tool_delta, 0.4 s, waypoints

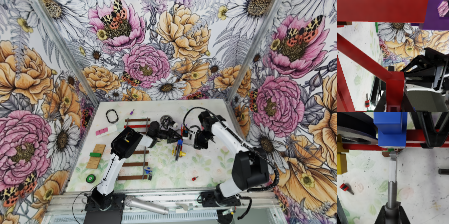R 159 759 360, -30 95 -5, 21 12 97, 16. L 79 783 424, 97 0 -24, 0 -100 0, 16. Camera 885, 0 77 63, 100 0 0

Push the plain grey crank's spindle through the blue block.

R498499504501500501484 L500497499501501497484
